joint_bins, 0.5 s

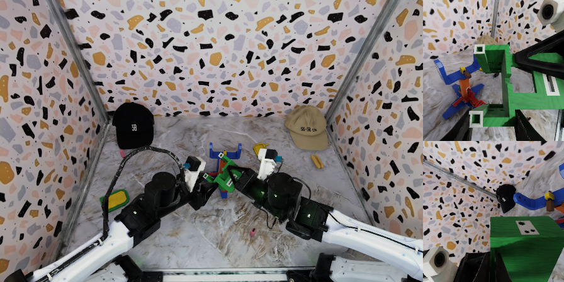R joints 58 62 46 4 17 64, 241 -10 296, 75 63 -17, 20 -48 -85, 5. L joints -41 53 36 1 10 -8, 231 55 250, 59 -76 -26, -75 -64 17, 46. Camera -139 70 867, 65 -3 -76, -2 -100 3

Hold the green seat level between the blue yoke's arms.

129 126 127 127 129 128 70 128 128 126 129 128 128 91
